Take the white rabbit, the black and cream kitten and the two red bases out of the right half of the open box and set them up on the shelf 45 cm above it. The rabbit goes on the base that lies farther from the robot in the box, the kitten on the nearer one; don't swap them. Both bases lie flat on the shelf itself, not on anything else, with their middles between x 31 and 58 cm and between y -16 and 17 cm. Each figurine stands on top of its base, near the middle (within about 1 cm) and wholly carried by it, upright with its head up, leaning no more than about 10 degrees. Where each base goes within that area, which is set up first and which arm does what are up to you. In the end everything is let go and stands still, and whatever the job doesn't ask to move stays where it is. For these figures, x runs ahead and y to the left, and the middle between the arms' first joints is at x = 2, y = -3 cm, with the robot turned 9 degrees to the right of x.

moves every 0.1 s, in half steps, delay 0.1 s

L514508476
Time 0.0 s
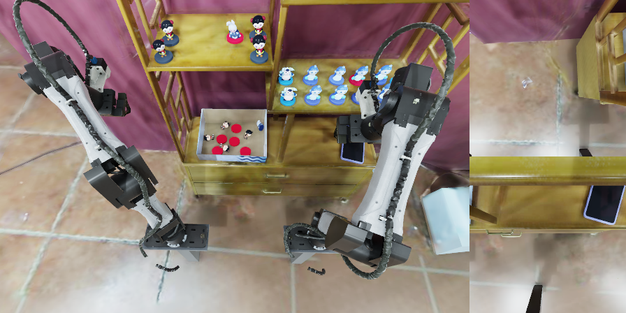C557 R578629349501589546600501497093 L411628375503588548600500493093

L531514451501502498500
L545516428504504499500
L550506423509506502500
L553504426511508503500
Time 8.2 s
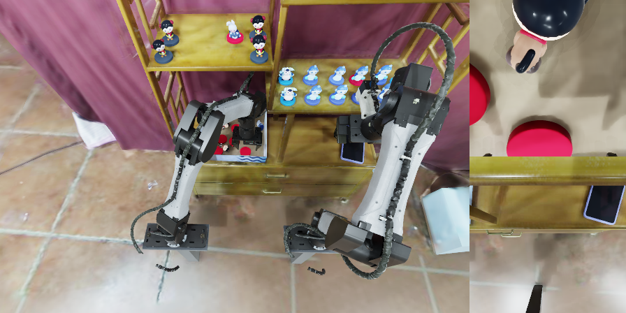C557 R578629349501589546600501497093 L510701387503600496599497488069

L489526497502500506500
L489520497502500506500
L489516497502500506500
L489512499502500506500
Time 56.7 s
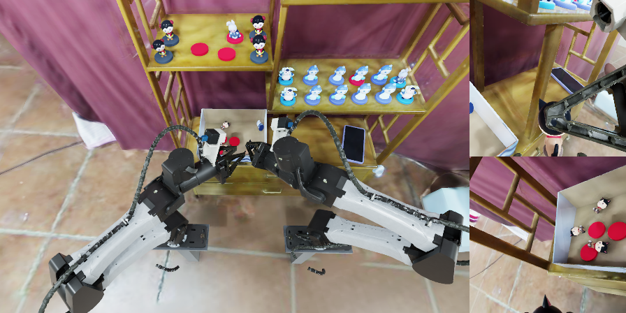C557 R510645353445538574571567519023 L501643348581514558559477423034

R528450520504504491500 L478578543464492538500
R525450518504504493500 L492568531471498532500
R510432524511506485500 L493560531474498527500
R497438528512506474500 L492546531479498524500
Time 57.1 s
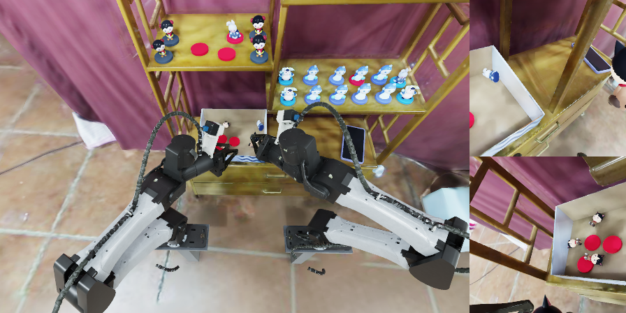C557 R513638356448536577573566519023 L497652355573536559568475431034

R496440532512510468500 L491532535483498521500
R490430523515510469500 L496534540483498523495
R486424508515510469500 L497540538481500523495
R482414501515510469500 L498538542479500524494
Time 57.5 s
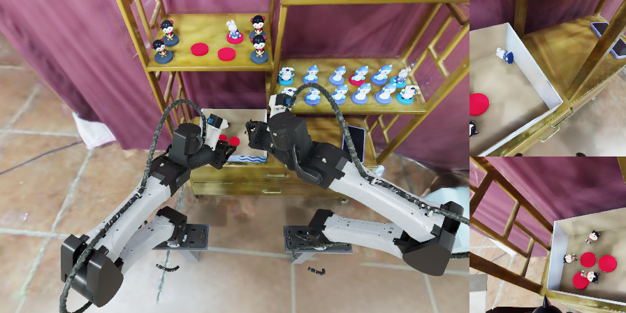C557 R510629361454538580581555520023 L496657362566549557573475436032

R492434502512510476500 L496526532487500520500
R495442497510512475500 L500528531487502520494
R491446490509512473500 L502528532487502522494
R478428485512510474500 L504534548484500527494
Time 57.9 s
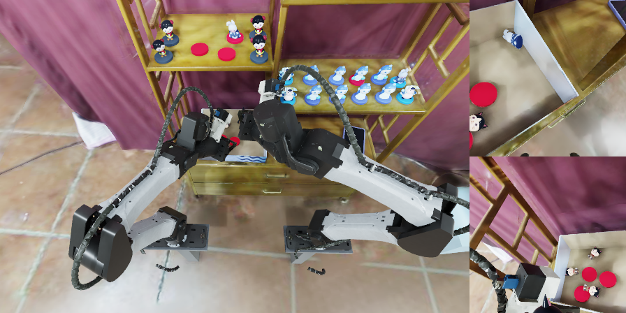C557 R504618361459537583586545523023 L497661368561560551575476439024

R489442490509510479500 L501534537488500524495
R492446494510512477500 L503536536488502526494
R488444495514514474500 L506538538486504526494
R473430492515512471500 L513540550485504529494
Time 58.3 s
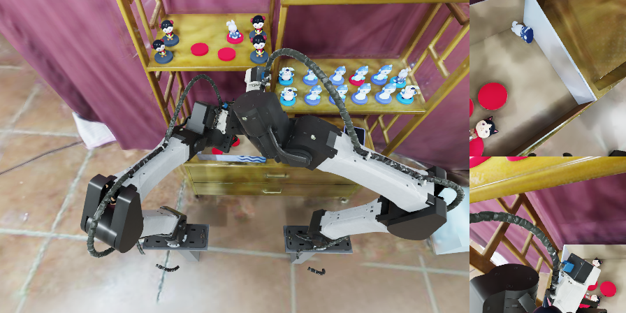C557 R498607359463535586590537524023 L498665376554570547578480440016

R484446496514512476500 L509540535486504526495
R488446501516514473500 L509544533486504526495
R487444505518514473500 L511548536484506527495
R472430505522514472500 L519554549483506529495
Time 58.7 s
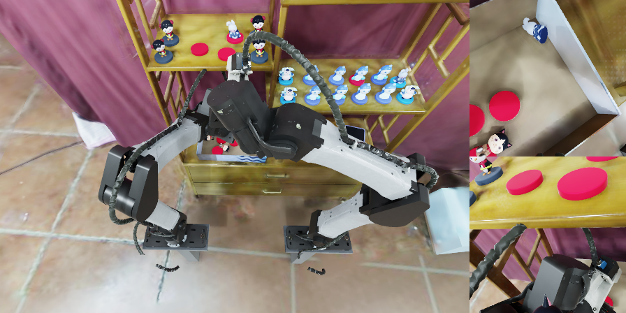C557 R492597358468531589593528524023 L501669385547578542579484441007

R481448505516512475500 L513550534484506525500
R484454519518512473500 L513554528486506524500
R484452533519512470500 L516556529485508522500
R476440543521512470500 L525564541485508522500
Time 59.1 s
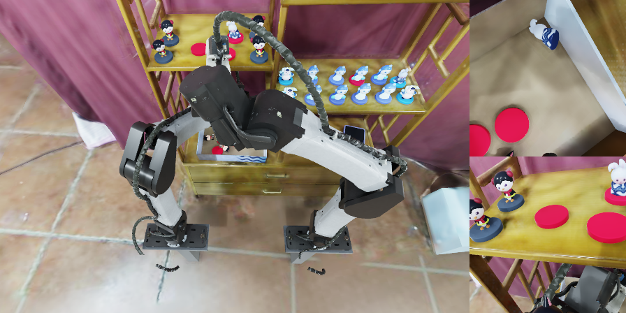C557 R485587359473525593596518523023 L505675394540584537580488441000

R482456536516510475500 L517558527488506518500
R492470541512510476500 L523558517491508515500
R498478542511508479500 L530554511494508510500
R499474544510508483500 L539552521498510507500
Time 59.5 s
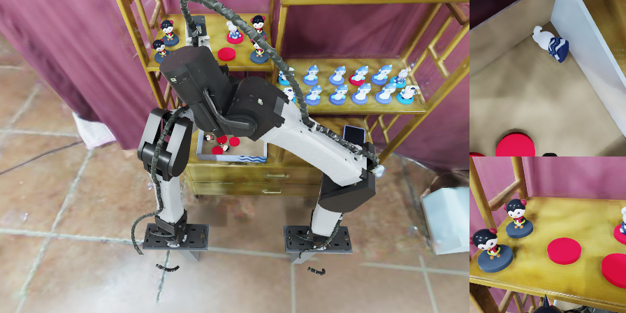C557 R480580365477520595597506522023 L509682401536587533579490439000

R495478538509506487500 L536552520498508507500
R494484524506504490500 L524538512499506504500
R495492514502502493500 L522528507501506504500
R498494507 L524524504502506501500
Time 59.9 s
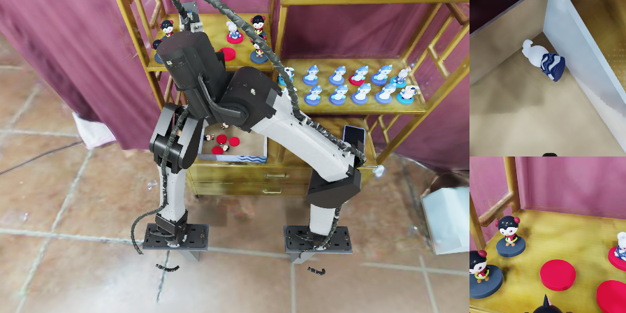C557 R479578370481518597598500519023 L514687404536588531577491437000

R501500504 L526526504502506501500
R501504504 L523530502
R501506504 L521530501501504502500
R501506504 L519528501
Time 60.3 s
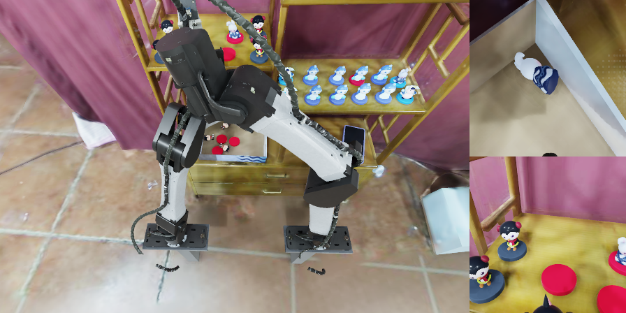C557 R479576371481517597598500519023 L517688406538587532576491436000

R501506504 L518528499501502502500
R501504502 L518528499
L514526498
L508522498
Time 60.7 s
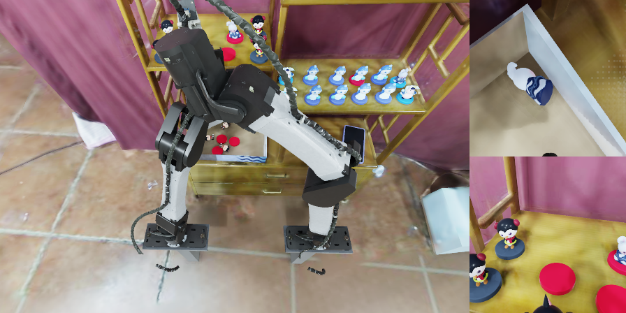C557 R479577371482518597598498519023 L519690406539586533575491435000

L503520497
L501520496
L501520496
L500522494
L500518494
L501514496
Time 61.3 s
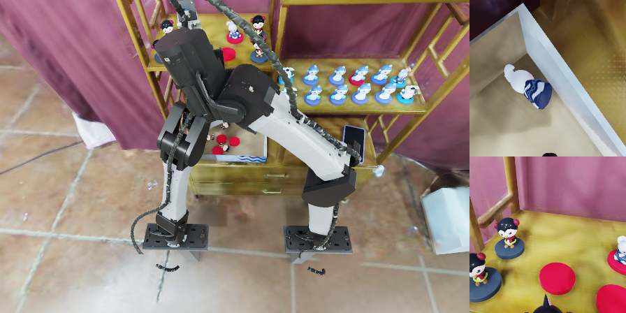C557 R479577371482518597598498519023 L520691406538586533575492435000

L499506496
hold
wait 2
R499500519 L511520503500504500500
R497502536 L521540509499508498500
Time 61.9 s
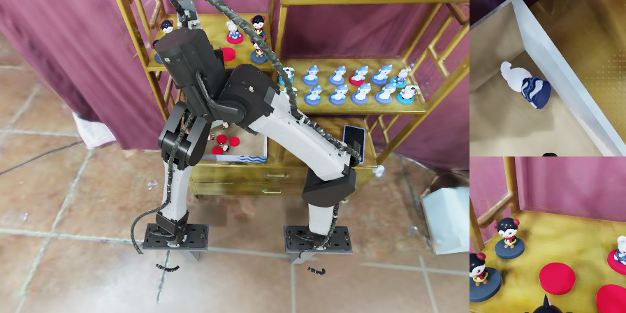C557 R479577371482518597598498519023 L520692406537587533575492435000

R496502549 L526550514499510498500
R490502548 L524546514499508498500
R486500541501494504500 L525526516503508495500
R484498535503494503500 L525510518505506495500
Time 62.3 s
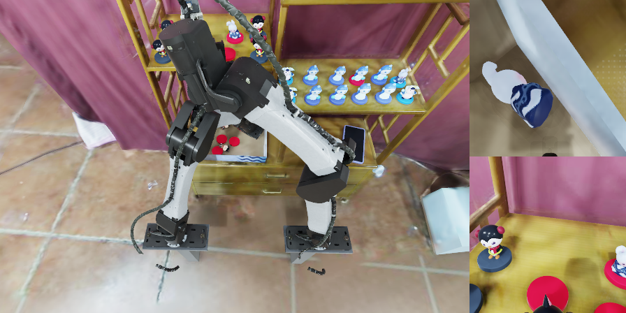C557 R480578379485519597599497516023 L522702407536588530575492434000

R486496533503494503500 L518498522505506495500
R485496531503494503500 L510496522503506495500
R485498529501494504500 L496496517503506495500
R486498526501494504500 L484498510501506498500
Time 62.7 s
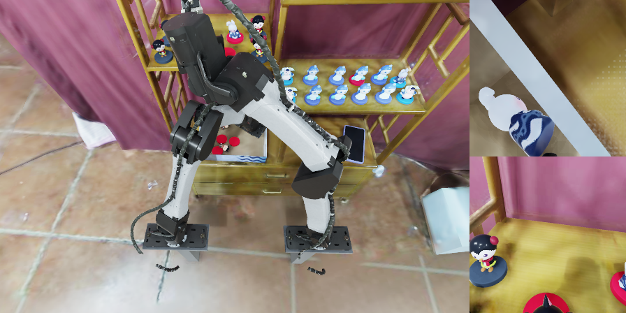C557 R480579384484518597599497517023 L524702410537587531574492433000

R488496524501494504500 L477500508
R490498523 L473500509
R490502525 L473500509
R490508525 L475502507
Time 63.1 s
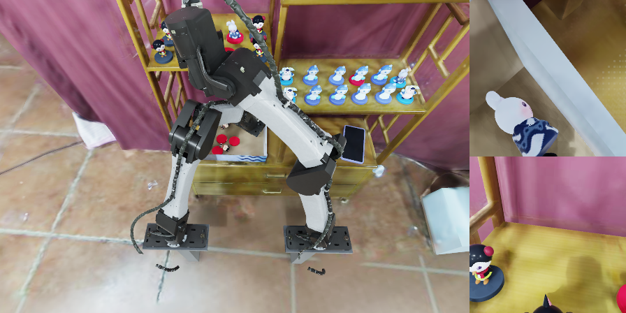C557 R479579389483518597598498517023 L522702412538587531573492432000

R489510520 L477502506
R485518512 L477502506
R486518504 L480502503
R493506498503496503500 L484502502
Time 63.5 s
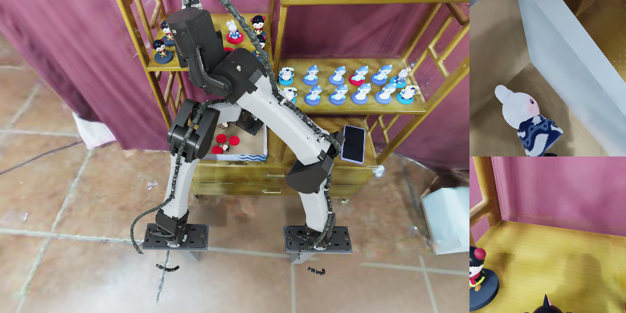C557 R478582393484519597598497517023 L521702413539587531573492432000

R504498493 L480488495
R504502493 L477476490
R502502491 L474472486
R502502493 L476464486499498498500
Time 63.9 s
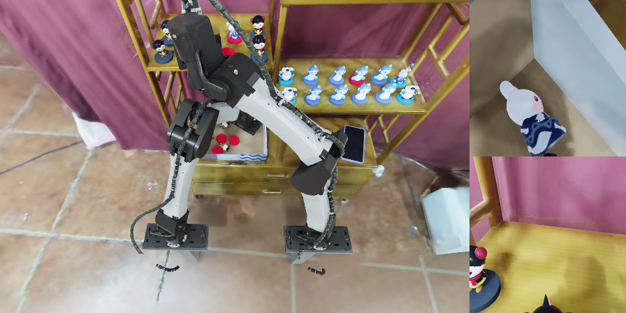C557 R478583393483517597599499517023 L519702413538587531573492432000

R502502493 L481458484501496498500
R502502493 L489456488505490497508
R502502491 L494460491506482498508
R502502491 L498464494508474498537
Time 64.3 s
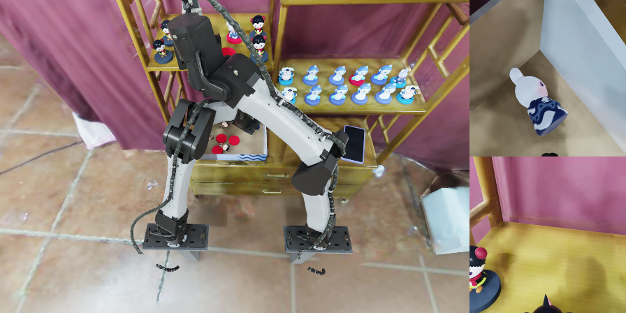C557 R478583393483517597599499517023 L517699412538587532574492434003

R502502493 L502464499512470497533
R502502493 L504464499512472497517
R503502495 L501460502514470496500
R501502496 L498458507515470494500
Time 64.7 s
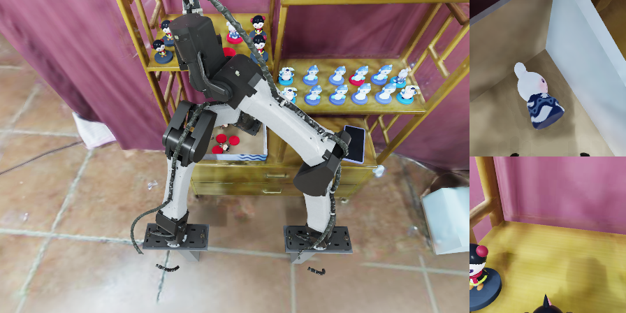C557 R478583393482517597598499518023 L518698411533586538582494443038

L495462505513476495500
L495468505511484495500
L493472506507490496500
L492474502506494498500
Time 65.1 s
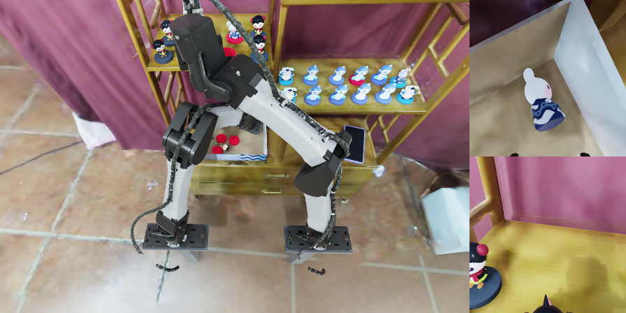C557 R478583393482517597598499518023 L519696412529585544587495451038

L494474500506498498500
L494474500506498498500
L496478499
L498484501
